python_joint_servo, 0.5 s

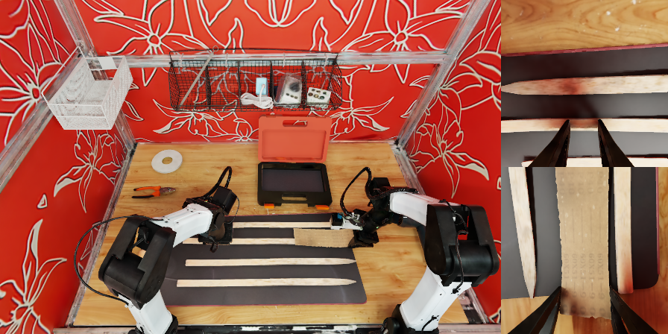R joints 0 103 58 -46 -21 -87, 297 -250 20, 1 35 -94, 100 -7 -1, 58. L joints -26 98 54 -35 -5 -23, 295 179 20, 20 0 -98, -2 -100 0, 37. Camera -124 69 875, 65 0 -76, -1 -100 -1
right.servo_j([-0.005, 1.791, 1.018, -0.796, -0.362, -1.522])
right.gripper.move(0.058)
left.servo_j([-0.446, 1.710, 0.939, -0.612, -0.094, -0.409])
left.gripper.move(0.037)

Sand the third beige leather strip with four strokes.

right.servo_j([-0.218, 1.813, 1.051, -0.904, -0.312, -1.782])
right.gripper.move(0.042)
left.servo_j([-0.448, 1.723, 0.906, -0.585, -0.095, -0.408])
